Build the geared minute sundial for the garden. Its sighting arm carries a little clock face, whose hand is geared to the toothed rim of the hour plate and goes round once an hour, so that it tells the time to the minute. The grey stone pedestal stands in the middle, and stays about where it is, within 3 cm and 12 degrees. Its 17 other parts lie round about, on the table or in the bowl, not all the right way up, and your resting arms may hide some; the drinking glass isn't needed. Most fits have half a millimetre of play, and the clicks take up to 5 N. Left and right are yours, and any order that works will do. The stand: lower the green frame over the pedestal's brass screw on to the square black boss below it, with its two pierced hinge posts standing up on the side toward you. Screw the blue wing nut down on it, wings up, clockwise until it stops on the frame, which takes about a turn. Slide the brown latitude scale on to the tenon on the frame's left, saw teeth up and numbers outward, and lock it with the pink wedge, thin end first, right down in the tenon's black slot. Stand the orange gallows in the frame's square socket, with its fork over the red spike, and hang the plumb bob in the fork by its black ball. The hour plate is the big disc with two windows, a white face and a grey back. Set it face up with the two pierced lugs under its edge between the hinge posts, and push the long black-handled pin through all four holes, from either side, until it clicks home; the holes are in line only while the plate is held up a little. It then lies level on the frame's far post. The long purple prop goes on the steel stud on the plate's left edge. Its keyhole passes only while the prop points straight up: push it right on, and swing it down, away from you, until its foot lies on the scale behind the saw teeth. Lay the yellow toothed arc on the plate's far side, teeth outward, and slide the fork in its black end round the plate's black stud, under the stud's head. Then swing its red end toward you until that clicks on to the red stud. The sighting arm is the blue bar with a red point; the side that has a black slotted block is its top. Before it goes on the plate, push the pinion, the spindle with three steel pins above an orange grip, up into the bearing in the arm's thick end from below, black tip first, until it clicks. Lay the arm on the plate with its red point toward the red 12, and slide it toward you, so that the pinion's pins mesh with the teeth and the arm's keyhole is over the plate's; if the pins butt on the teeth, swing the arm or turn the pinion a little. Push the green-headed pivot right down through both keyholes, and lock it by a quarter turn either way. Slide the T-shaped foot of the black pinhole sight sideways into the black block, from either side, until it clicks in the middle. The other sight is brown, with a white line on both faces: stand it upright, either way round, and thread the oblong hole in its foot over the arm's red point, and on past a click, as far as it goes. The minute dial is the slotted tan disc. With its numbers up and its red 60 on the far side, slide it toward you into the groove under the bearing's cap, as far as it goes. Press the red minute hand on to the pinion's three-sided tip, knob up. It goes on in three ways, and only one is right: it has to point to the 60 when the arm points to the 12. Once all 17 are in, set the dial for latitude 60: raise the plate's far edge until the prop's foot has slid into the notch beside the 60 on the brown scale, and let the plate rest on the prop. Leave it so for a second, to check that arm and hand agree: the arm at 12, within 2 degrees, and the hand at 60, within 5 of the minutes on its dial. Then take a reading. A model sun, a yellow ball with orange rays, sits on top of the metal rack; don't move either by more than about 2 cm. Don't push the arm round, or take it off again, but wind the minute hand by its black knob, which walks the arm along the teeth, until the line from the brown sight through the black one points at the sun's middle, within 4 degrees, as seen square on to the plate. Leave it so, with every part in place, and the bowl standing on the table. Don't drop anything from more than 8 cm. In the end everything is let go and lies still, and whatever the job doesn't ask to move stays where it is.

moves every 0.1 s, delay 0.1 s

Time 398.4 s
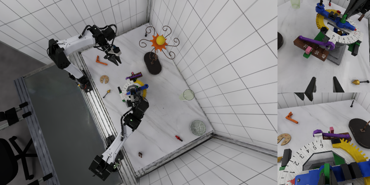C580 R492699288481549585598499522008 L466696335556551435437476426025

R497483503505496499493
R497483503505497499493
R498485503505497499493
R498485504505497499493
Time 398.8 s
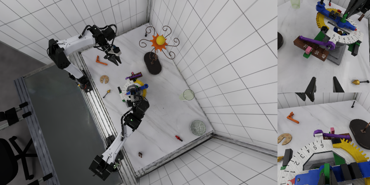C580 R492699288480549585597499523008 L466696335556551435437476426025

R498485504505497499493
R498485504505498499493
R498485503505498499493
R498485503505498499493
